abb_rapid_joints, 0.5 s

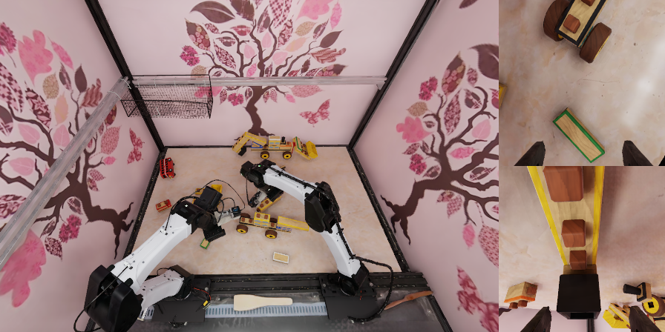R joints 43 135 119 -77 29 -81, 379 -62 84, 30 -39 -87, 81 58 2, 59. L joints -29 64 49 -57 5 40, 194 176 126, 22 -23 -95, -93 -35 -13, 59. Camera -123 63 887, 63 -1 -77, -2 -100 0
T_ROB_R: MoveAbsJ [43.4,134.5,118.5,-77.2,29.3,-81.3], vmax, fine, tool0;
T_ROB_R: g_MoveTo 58.5;
T_ROB_L: MoveAbsJ [-29.2,64.4,49.1,-56.8,5.3,39.7], vmax, fine, tool0;
T_ROB_L: g_MoveTo 58.9;

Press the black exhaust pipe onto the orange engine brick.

T_ROB_R: MoveAbsJ [44.3,132.9,125.5,-84.5,27.6,-76.6], vmax, fine, tool0;
T_ROB_R: g_MoveTo 59.8;
T_ROB_L: MoveAbsJ [-42.6,70.7,49.0,-50.8,4.2,32.8], vmax, fine, tool0;
T_ROB_L: g_MoveTo 59.3;
